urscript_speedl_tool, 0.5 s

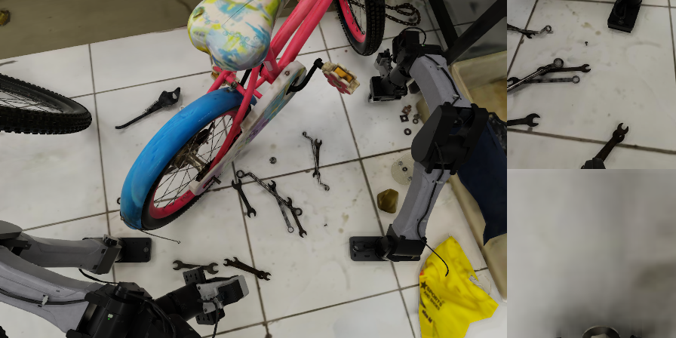R 416 861 431, 0 100 4, 100 0 6, 40. L -37 631 -99, 73 63 27, 34 1 -94, 0. Camera 874, 1 98 21, 100 -1 0

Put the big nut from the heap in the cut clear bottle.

speedl(in_tool([0.000, 0.000, -0.011, 0.02, -0.01, 0.00]), a=5) # right
rq_move(217) # right
speedl(in_tool([0.000, 0.000, 0.000, 0.00, 0.00, 0.00]), a=5) # left
rq_move(255) # left
